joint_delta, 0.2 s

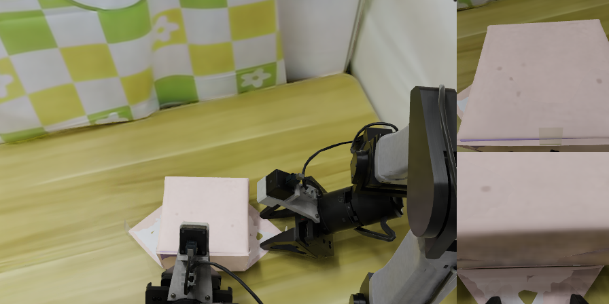R joints -20 89 26 -30 -55 -95, 204 -151 14, 24 79 -57, 95 -30 -2, 48. L joints -87 85 29 -7 -55 -55, 156 -26 58, 84 -22 -49, -29 -96 -6, 24. Camera -125 0 726, 55 -15 -82, -26 -97 0

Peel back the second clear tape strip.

R503505497497536494501 L511489520501522510499
